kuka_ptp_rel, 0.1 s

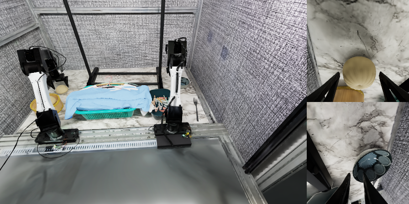R joints -8 127 106 -68 14 -3, 425 -396 76, -2 -22 -97, -8 -97 22, 28. L joints 19 137 115 -69 0 3, 435 452 39, -2 -1 -100, 26 -97 0, 86. Camera -496 -160 669, 75 -6 -66, -8 -100 0

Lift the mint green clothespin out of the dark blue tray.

R: PTP_REL {A1 0.05, A2 -2.27, A3 -2.68, A4 0.39, A5 -0.35, A6 -0.97}
R: GRIP(29.2)
L: PTP_REL {A1 0.04, A2 0.05, A3 2.03, A4 -1.75, A5 0.01, A6 0.04}
L: GRIP(86.1)
